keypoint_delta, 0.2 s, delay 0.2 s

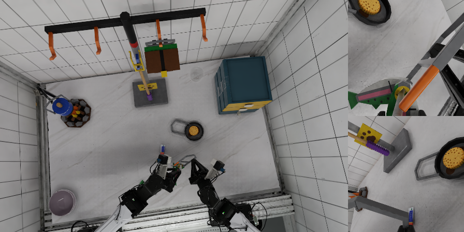R 90 1023 -4, -37 35 86, 64 77 -4, 4. L 14 1029 -46, 69 60 40, 72 -60 -35, 27. Camera 1164, 0 98 19, 100 0 0

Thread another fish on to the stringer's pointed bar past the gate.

R500500500502504499496497500 L500503499491507504506494496
